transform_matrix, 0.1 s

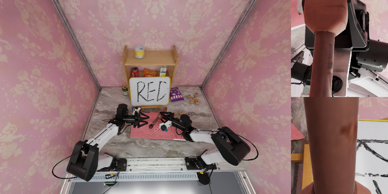R 300 -48 167, 58 80 -14, 32 -7 95, 45. L 237 58 218, 1 -98 -19, 27 -18 95, 53. Camera -92 69 894, 62 0 -79, -1 -100 -1
right matrix: -0.748 0.319 0.582 0.300 0.594 -0.070 0.801 -0.048 0.297 0.945 -0.137 0.167; gripper: 0.045
left matrix: 0.963 0.268 0.014 0.237 0.063 -0.176 -0.982 0.058 -0.261 0.947 -0.186 0.218; gripper: 0.053

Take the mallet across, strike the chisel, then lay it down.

right matrix: -0.785 0.229 0.575 0.297 0.558 -0.141 0.818 -0.047 0.269 0.963 -0.017 0.194; gripper: 0.000
left matrix: 0.971 0.239 -0.008 0.230 0.030 -0.158 -0.987 0.057 -0.237 0.958 -0.160 0.226; gripper: 0.054
